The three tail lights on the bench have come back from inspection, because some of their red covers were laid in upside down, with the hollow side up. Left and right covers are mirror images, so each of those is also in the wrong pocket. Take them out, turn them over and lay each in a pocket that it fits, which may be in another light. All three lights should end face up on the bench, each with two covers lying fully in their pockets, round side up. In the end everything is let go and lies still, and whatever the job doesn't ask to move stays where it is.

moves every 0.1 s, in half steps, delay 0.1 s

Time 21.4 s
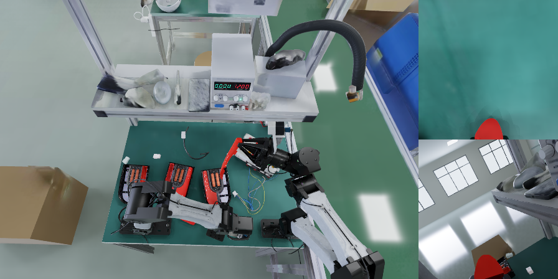C560 R524655333407485532523543587019 L510741285497599512465510407018

hold
hold
hold
hold
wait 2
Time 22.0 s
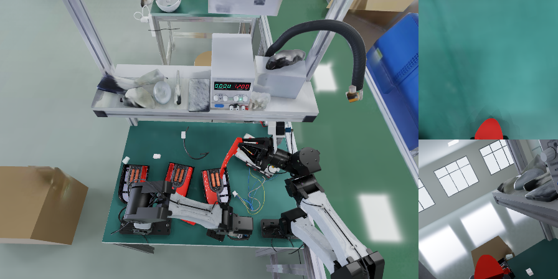C560 R524654333407485532523543587019 L510741285497599512465510407018

hold
L500500498500500500528
L500500498500500500528
L498500500500500500517
hold
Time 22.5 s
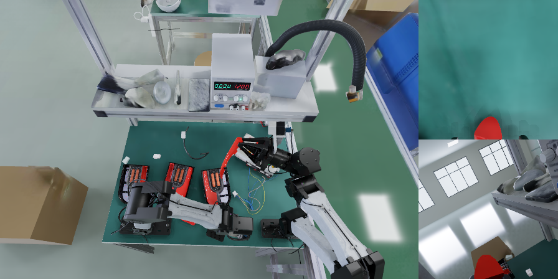C560 R524654333407485533524543587019 L510741285497599512465510407045

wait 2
L502482500
L506466499
L508436499498498498510
L502416500498498496510
L494410501498498498506
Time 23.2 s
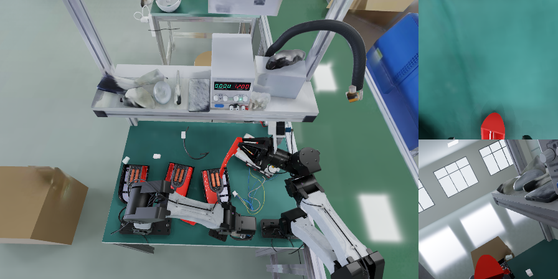C560 R524654333407485533524543587019 L514735284499599512465511407055

L475408507490492487500
L458412515483486478500
L453434514482488482500
L448442517479486478500
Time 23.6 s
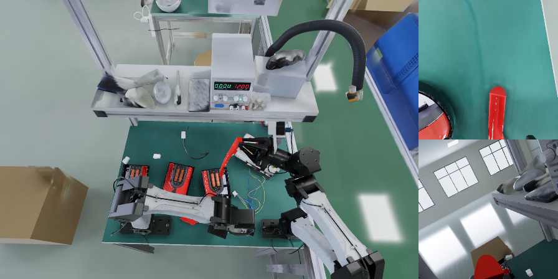C560 R524654333407485533524543587019 L513722285509599509469511405055

L445452515475486475500
R497510494500496500500 L438446518472484469500
R497518490 L444430519471484463500
R495520489500494500500 L463446509476490471500
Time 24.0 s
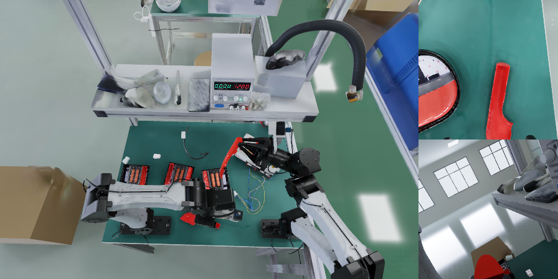C560 R524654333407484533523542587019 L504712290523597500480505402055

R490534483500490498500 L465452506477492475500
R487538475502486498500 L463454509475492475500
R487538475502486498500 L465460508479492476500
R486538471502486498500 L471450510478492468500
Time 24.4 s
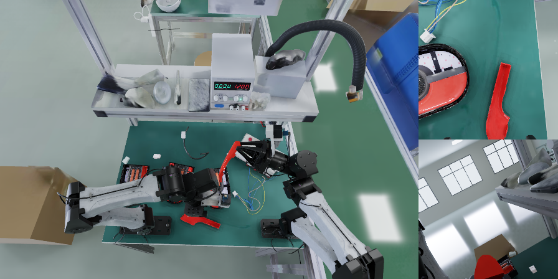C560 R523658331406485529520543588019 L499702295539592494489498401055

R484538470502484500500 L477448511477492465500
R482542466502484498500 L485448522475488459500
R482540466502484498500 L493446521474490455500
R484534468502484500500 L502450518474492453500
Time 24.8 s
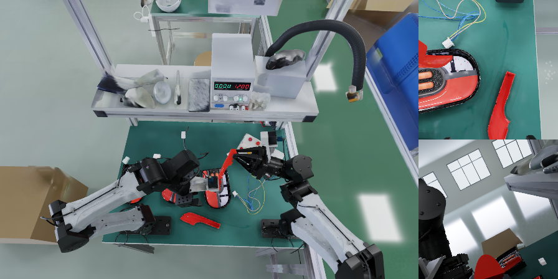C560 R520664326403485521513543589019 L495692302558581492501490401055

R484532472502486500500 L510456519474494451500
R485528474502486500500 L514458518476494451500
R483526476500488500500 L519456522478494450500
R483526480500490500500 L519452522482496450500
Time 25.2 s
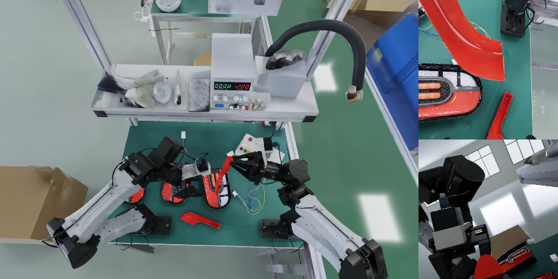C560 R518667322402484515508541591019 L494688307571569490508477403055

R486526482498492500500 L515452522482496452500
R488520487 L513454521484496454500
R491518491498496500500 L510456519484496456500
R493516495 L510458515489496457500
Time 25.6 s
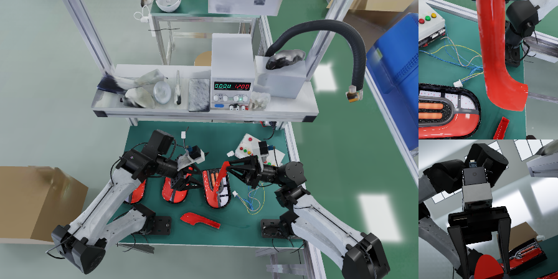C560 R515669318402483510502541591019 L495683313585552491510467406055

R496518497 L508458513491496459500
R498516498 L515466506496498466500
R498514500 L522472501499500472500
R500514502 L528480497502502480500
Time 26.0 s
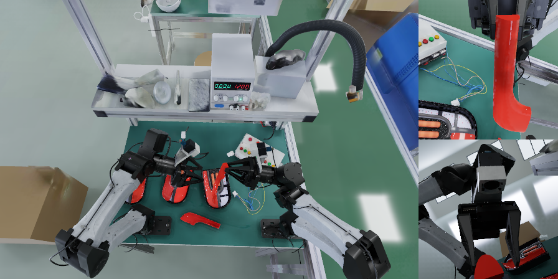C560 R514670318402483509501542591019 L497680316591540493510461408055

R500512500 L528484495502504484500
R500514500 L522486495502502488500
R500514500 L518490498503500490500
R500516502 L518492498503498492500
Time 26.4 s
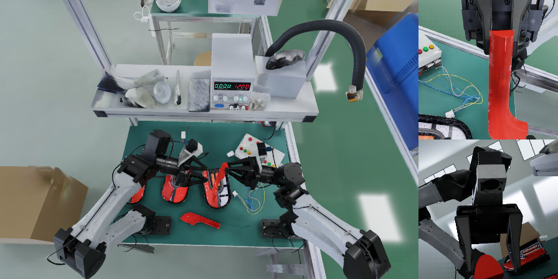C560 R514669318402483509501542591019 L500679315593536491507460409055

R500514502 L514492500503500492500
R500516502 L512492501503498492500
R500514502 L512494502503498492500
R500514502 L512496499503498494500
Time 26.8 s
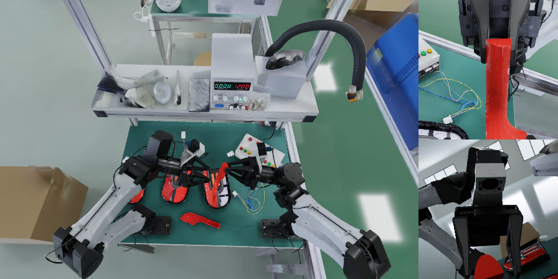C560 R514669318402483509501542591019 L502679315594534491506460409055

R500514500 L510494499503500494500
R500514500 L506492499505498493500
R500514500 L504494500505500493500
R500514502 L502496500503500496500
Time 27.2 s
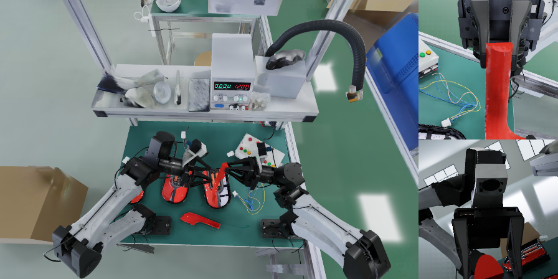C560 R514669318402483509501542591019 L503679315594534492507459409055

R500514502 L502496500503500496500
R500514502 L500496498503500496500
R502514500 L500496498503500496500
R502514500 L502496498503500496500
R500512502 L502496498503500496500
R500512502 L502496498503500496500
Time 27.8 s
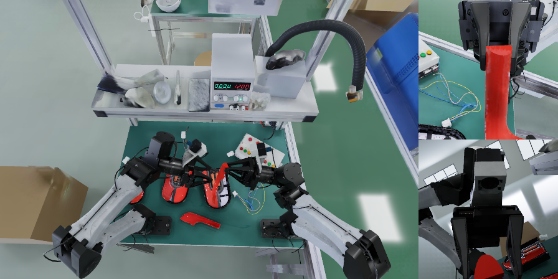C560 R514670318402483509502542591019 L503679315594534492507459409055

R500510502 L500496498505502495500
R500508502 L500494498505502495500
R500510502 L500494498505502493500
R502508502 L500494498505502493500
R502508500 L500494498505502495500
R500508500 L500496498505502495500
R500510502 L500496498505502495500
R500512502 L500494498505502495500
R500510502 L500494498505502495500
R502508500 L500496498505502495500
R500510502 L500494498505502495500
R500510502 L500496498505502495500
R500510502 L500496498505502495500
R502508500 L500494498505502495500
R502510500 L500494498505502495500
R500510502 L500496498505502495500
R500512502 L510492497505502495500
R500510502 L520490496505502493500
R500510502 L528490497505502493500
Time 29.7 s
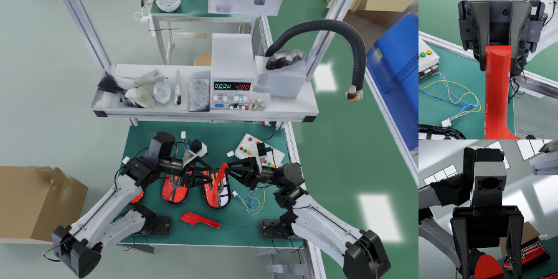C560 R514670318402483509501542591019 L504679314594534491506460409055

R500510502 L528492501503498494500
R500510502 L525498505503496496500
R500510500 L523500505503496496500
R500508500 L519502506503496496500
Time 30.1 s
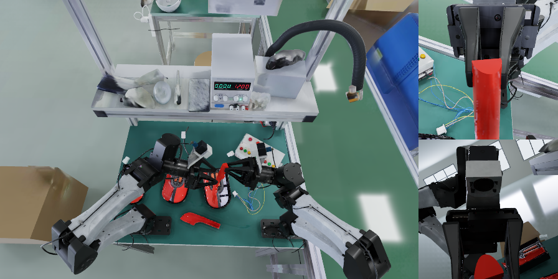C560 R514670318402483509501542591019 L508678313594534491505460409055

R500510502 L517502506503498496500
R500510502 L515500504503498496500
R500510502 L515498504503498494500
R502508500 L510496503503498494495
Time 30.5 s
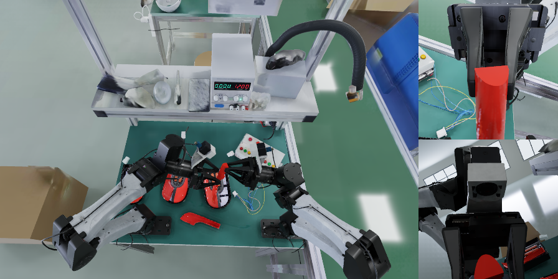C560 R514670318402483509502542591019 L511679314594534491506460409055

R500510500 L506496503503498494495
R500510500 L502496504503500494490
R500512502 L502498502503500496490
R500510502 L502498500503500496490
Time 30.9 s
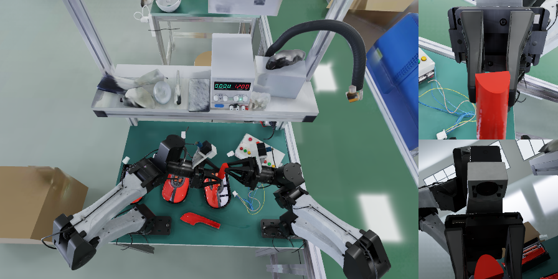C560 R514670318402483509502542591019 L511679314594534492507460409045

R500510502 L502498500503500496493
R500510500 L502496500503500496500
R500510500 L502496500503502496500
R502510502 L502496500503502496500
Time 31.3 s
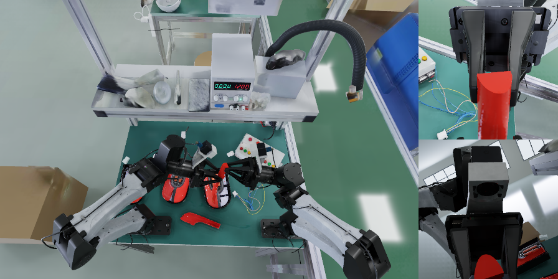C560 R514670318402483509502542591019 L511679314594534492507460409037

R500510502 L502496500503502494500
R500510500 L502494498503502494500
R500508500 L500494498503502494495
R500510502 L500494498503502494495
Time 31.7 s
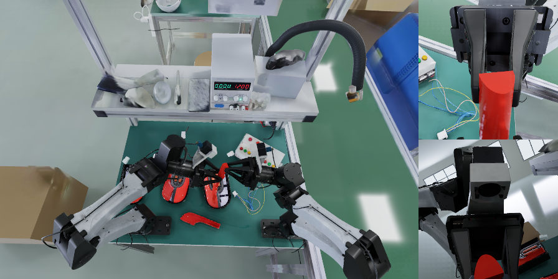C560 R514670318402483509502542591019 L511680314594534492507460409036

R500510502 L500494498503502494490
R500510500 L502494498503502494490
R500510500 L502494498503502494490
R500508500 L500494498503500496490
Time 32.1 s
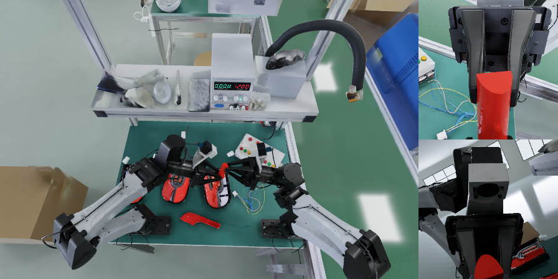C560 R514670318402483510502542591019 L511680314594534492506460409022

R500510498 L500496500503500496490
R500510498 L500496500503500496491
R500508498 L500496500503500496495
R500510498 L500496500503500496495
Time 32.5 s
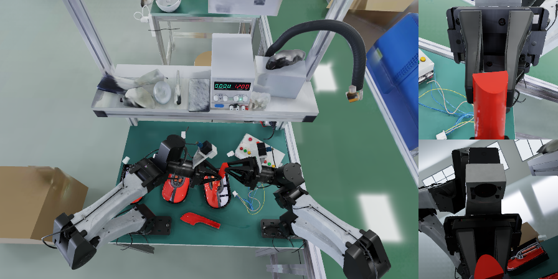C560 R514670318402483510502542591019 L511679314594533492506460409019

R500508498498498498518 L500496500503500496495
R500508498498498498518 L500496500503500496505
R500508498500498498512 L500494500
R502508498 L500492500
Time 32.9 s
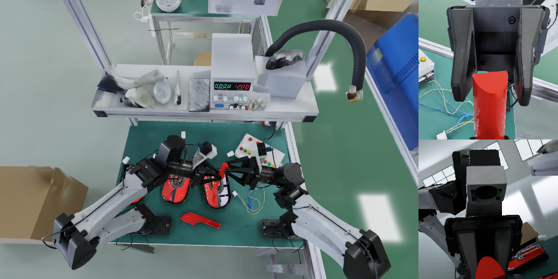C560 R514670318402483510502542591035 L511680314594533492506460408019

R500508498 L500494500
R500508498
R510508497 L486494502
R520510498 L472490503
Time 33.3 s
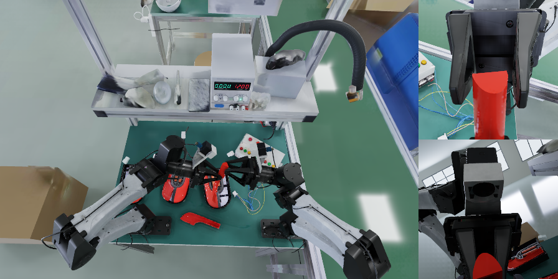C560 R514670318402483510502542591036 L511679314594532492505461408019

R529510492494496501500 L450498518497490508500
R535512488490492501500 L435508530496482515500
R526508483492490501500 L450506522496486515500
R511504478486488504519 L447516515492484519500
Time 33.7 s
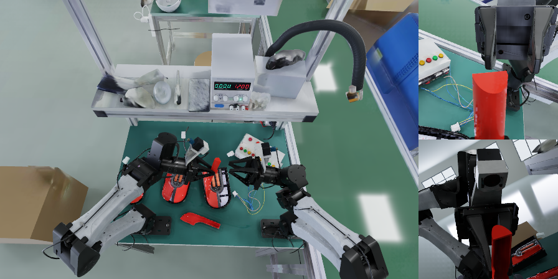C560 R519671319402483511502545589036 L503680320593536502518461410019

R499502476482486504519 L441528511489480524500
R498504480482488504510 L447526511489482522500
R496502484482488504500 L443534515489480524500
R494502485480488504500 L440540518487480526500
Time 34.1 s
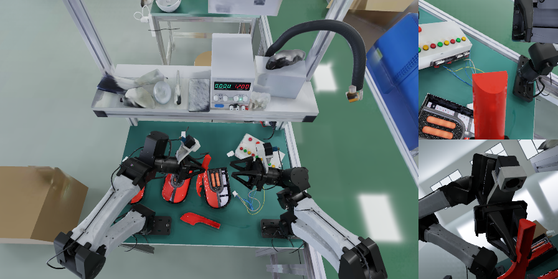C560 R519670317402481508497550587054 L496684323589544508528458414019

R494500485482490504500 L440540522487478524500
R492504487482490502500 L436538522487478526500
R495506493480492502500 L432536524489478526500
R496506497482494504500 L435532526491478525500
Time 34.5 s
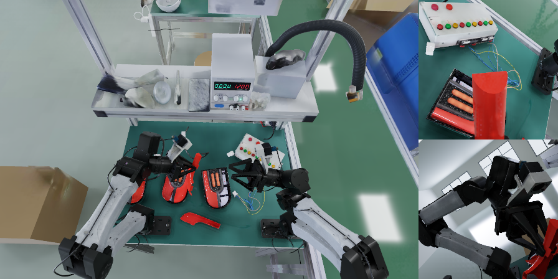C560 R518668314403478503490556582054 L486691328581555518546458422019

R498508498480494504500 L428528523489478528500
R498506496482496504500 L424524520489478528500
R500504496484496504500 L426518517491480525500
R499502494485496506500 L423516510489480526500
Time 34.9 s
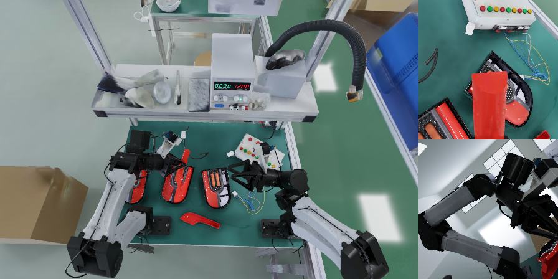C560 R517669313403476502487562577054 L476696333572565526561460431019

R498504496484496504500 L418516506487480528500
R498504496486496504500 L424512503487480526500
R496504497486498504500 L421512496483480526500
R496504497486498504500 L416512490481480527500
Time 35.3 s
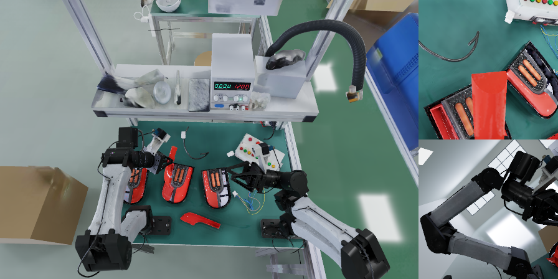C560 R517668312404474501483566573054 L462699337558575533575467443019

R496506499486498504500 L422510489481482525500
R496506500488498501500 L421512484481482525500
R496508500488498501500 L419512480479480525500
R498506500490498501500 L429510481480482521500
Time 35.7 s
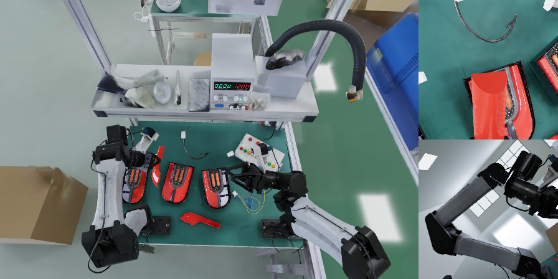C560 R516667311404472500480569569054 L449701338544583534586473456019

R498506500490498501500 L427512481478482521500
R498508500488498501500 L423514479476482521500
R498508500490500501500 L437510480480484517500
R498508500492500501500 L435514480480484517500
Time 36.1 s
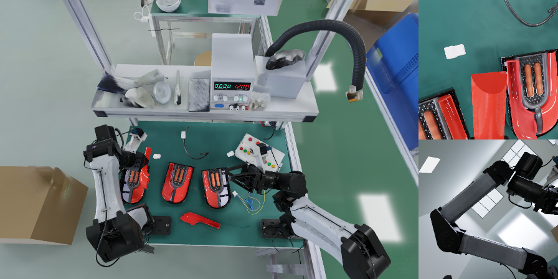C560 R516667311404470500478572566054 L437703337531590532593479469019

R498508500492500501500 L431518478480482519500
R500508502494500501500 L445514483484486514500
R500510502494500499500 L444518487484486514500
R500510502494500499500 L438522491484486516500
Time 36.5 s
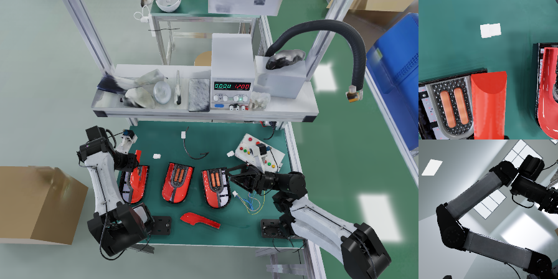C560 R516667310405469500477573565054 L428706336521594528596485479019

R500510502 L429532493484482516500
R500510502 L429538493484482518500
R500510502 L436542490484484516500
R500510502 L444548485483484512500
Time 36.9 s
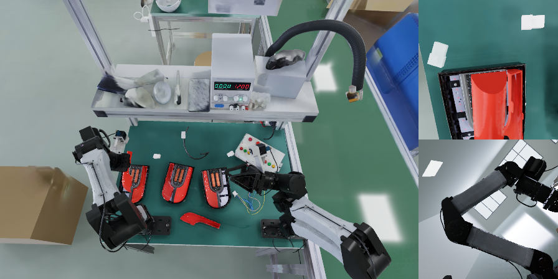C560 R516667310405469500476573564054 L418711336511596525599491488019

R499512504 L453550482483486510500
R500510502 L461546481485488508500
R500510502 L476534483489492505500
R500510502 L486530484490494501500
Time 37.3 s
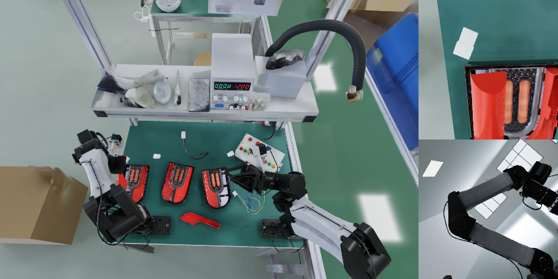C560 R516667310405469500476573564054 L411718335504598521600497495019

R499512504 L494530485492496499500
R500512502 L498532484492496497500
R500510502 L500524486492498497500
R500510502 L500520486492498497500
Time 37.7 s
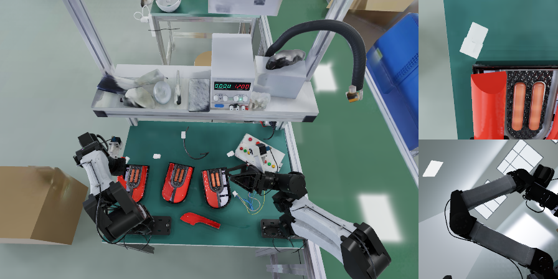C560 R516667310405469500476573564054 L410721335502598520600498496019

R500510502 L500520486492498497500
R498510502 L504526483491498495500
R499512504 L506526483491498495500
R499512504 L506524483491498495500
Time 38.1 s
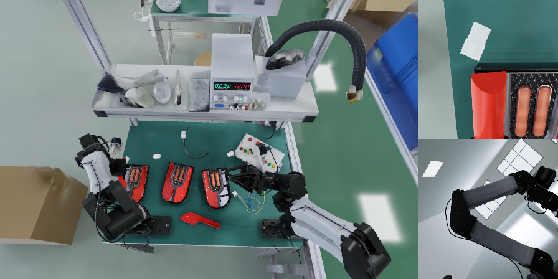C560 R516667310405469500476573564054 L409724335502598520600499496019

R500512504 L504516485492498497500
R500510502 L504512485492498497500
R500510502 L504508485491498495500
R500510502 L506508483491498495500
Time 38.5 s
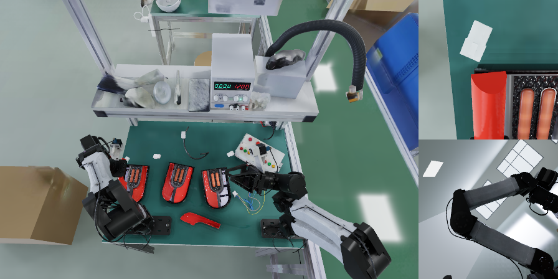C560 R516667310405469500476573564054 L409725335501598521600499496019

R500512504 L508508483491498495500
R499512504 L508508483491498495500
R498510502 L508508483491498495500
R500508502 L508508483491498495500
R500508502 L508508483491498495500
R500508502 L508508483491498495500
R500508502 L506506485493498495500
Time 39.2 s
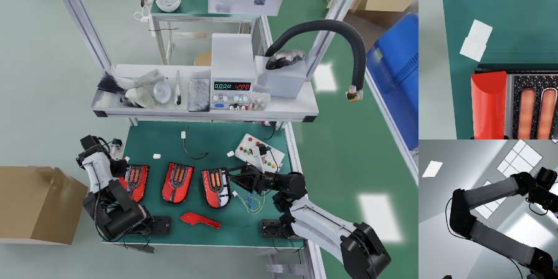C560 R516667310405469500476574563054 L409725335501598520600499496019

R500508502 L505504489494498497500
R498506502 L503502494
R498504502
R499504504
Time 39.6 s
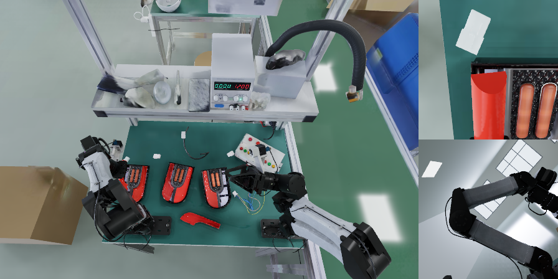C560 R516668310405470500477574563054 L410726334502598518600498497019

R500504502
hold
L501504496
L501508494
L501512494
L499514494
L496512499
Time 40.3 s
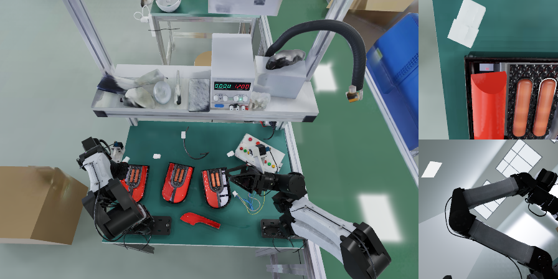C560 R516668311405470500477574563054 L411728332504599516600497498019

L494510501
L493508505
L493508505
L493508505
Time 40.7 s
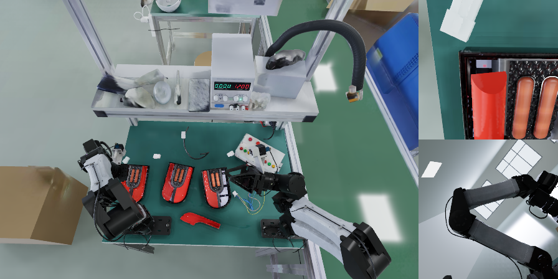C560 R516668311405470500477574563054 L411730331504599515600496498019

L493508505
L493510505
L494510503
L496510500
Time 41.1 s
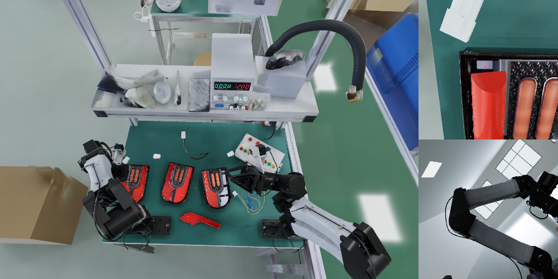C560 R516668311405470500477574563054 L411730331504599515600496498019

L498510500
L498508500
L498506500
L498504500
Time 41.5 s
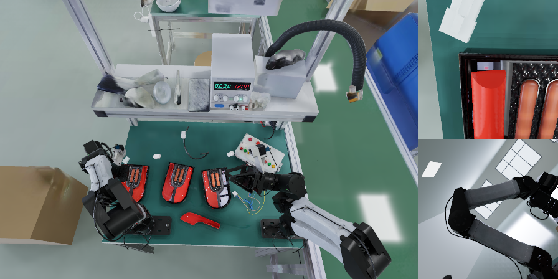C560 R516668311405470501477574563054 L411731331504599516600497498019

L498504500
hold
hold
hold
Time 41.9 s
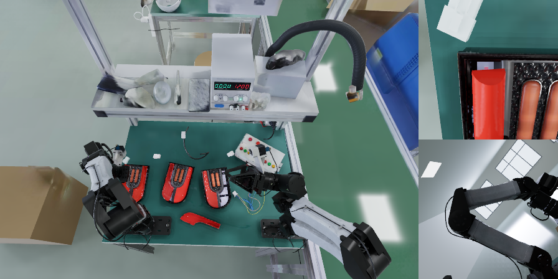C560 R516668311405470501477574563054 L411732331503599516600497498019

L498496502
L498496502
L498496502
L498496502
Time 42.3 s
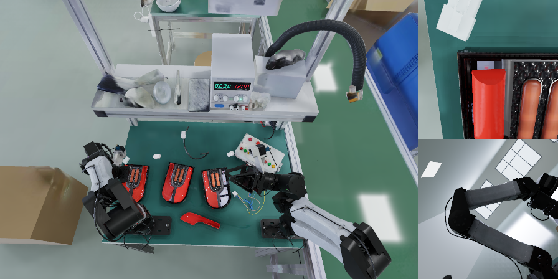C560 R516668311405470501477574563054 L411732331503599516600497497019

L498496502
L500496502
L500496502
L500496502
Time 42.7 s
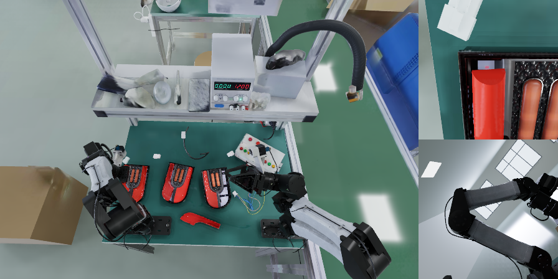C560 R516668311405470501477574563054 L411732331503599516600497497019

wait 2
L499496504504498500500
L499496504508498499500
L497494506512498499500
L499496506514498498500
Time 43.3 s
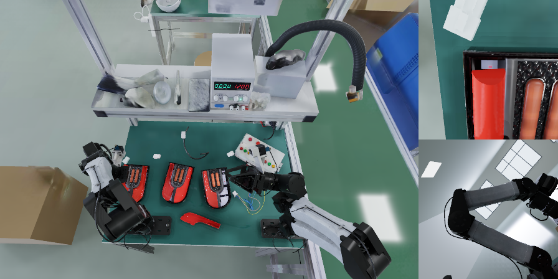C560 R516668311405470501477574563054 L410731331502598518600498498019

L501494508512500499500
L501496510510500499500
L501494510508500499500
L503496508508500499500
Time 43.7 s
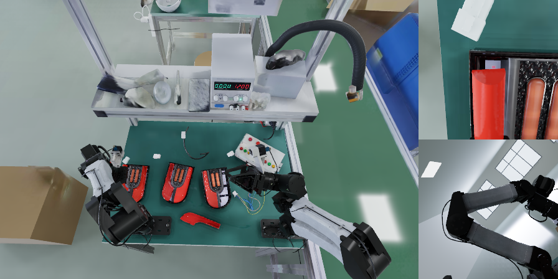C560 R516668311405470501477574563054 L409731331502597523600498499019

L503500506506500499500
L504502503
L504504503
L506504501
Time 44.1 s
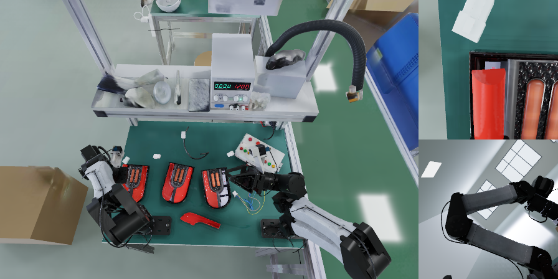C560 R516668311405470501477574563054 L410731331501597524600499499019

L504502503
L502500504
L503498506
L502498504
